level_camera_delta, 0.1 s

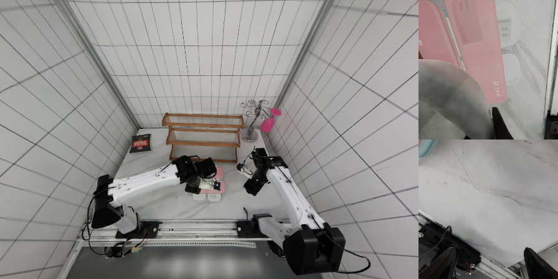R 232 651 234, -1 100 1, 71 0 71, 81. L -62 626 231, 4 98 17, -20 18 -96, 10. Camera 791, 0 76 65, 100 0 0

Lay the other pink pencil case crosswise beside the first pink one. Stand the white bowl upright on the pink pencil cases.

R504504493499501498499 L524523500498516501490
